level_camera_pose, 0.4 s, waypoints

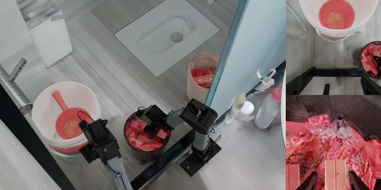R 29 1713 713, -39 89 24, 51 -1 86, 51. L -191 1367 493, -33 87 36, 75 0 67, 92. Camera 1874, 0 89 47, 100 0 0
R507928428461589524551499586051 L452842373467587536575500567092

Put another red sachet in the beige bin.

R508928428461589524550499586023
